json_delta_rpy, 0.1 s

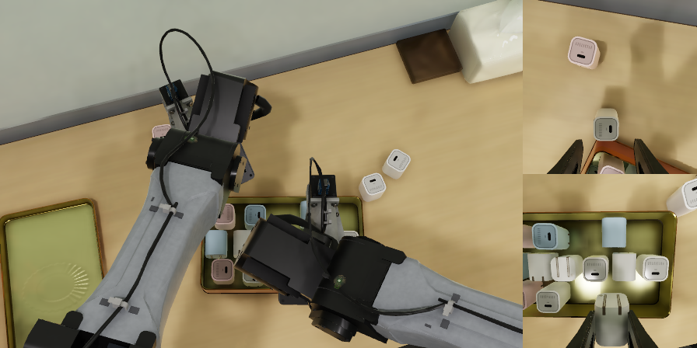R 222 -62 80, 31 -7 -95, -27 -96 -1, 29. L 387 43 75, 35 5 -94, 16 -99 1, 48. Camera 111 41 838, 31 -9 -95, -28 -96 0

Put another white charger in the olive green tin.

{"right": {"position": {"x": -0.2, "y": -0.2, "z": 0.3}, "grip": 0.20}, "left": {"position": {"x": 0.1, "y": -0.3, "z": -0.4}}}
